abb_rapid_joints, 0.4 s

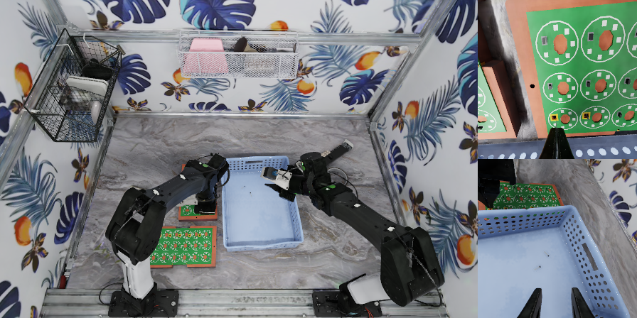R joints 23 85 52 -8 -27 -46, 346 -78 158, 45 68 -58, 89 -30 34, 29. L joints -31 107 75 -56 0 -118, 294 130 51, 0 0 -100, 100 -4 0, 2. Camera -110 43 981, 55 -2 -84, 0 -100 2
T_ROB_R: MoveAbsJ [22.5,84.8,52.3,-7.6,-26.7,-46.1], vmax, fine, tool0;
T_ROB_R: g_MoveTo 29.2;
T_ROB_L: MoveAbsJ [-31.0,107.4,75.0,-56.3,0.0,-118.4], vmax, fine, tool0;
T_ROB_L: g_MoveTo 2.0;

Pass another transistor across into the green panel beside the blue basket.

T_ROB_R: g_MoveTo 30.5;
T_ROB_L: MoveAbsJ [-31.0,108.5,74.8,-56.5,0.0,-118.4], vmax, fine, tool0;
T_ROB_L: g_MoveTo 0.0;
